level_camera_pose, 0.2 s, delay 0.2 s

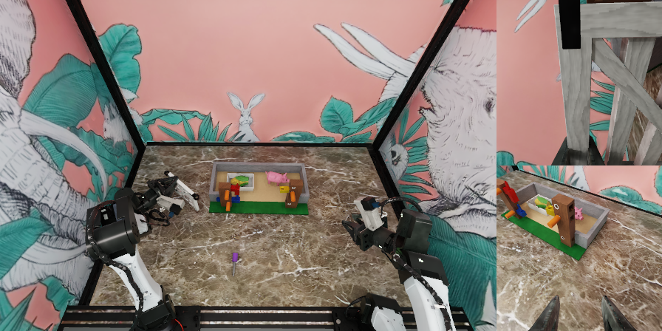R 320 692 349, -45 51 74, 86 0 52, 42. L -264 732 532, 68 -2 73, -1 100 4, 15. Camera 884, 0 77 64, 100 -1 0
R580673337455551574586500552042 L434683383568498573499600504015

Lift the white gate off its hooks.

R580673337455551574586500552043 L434685382568499573501600501000
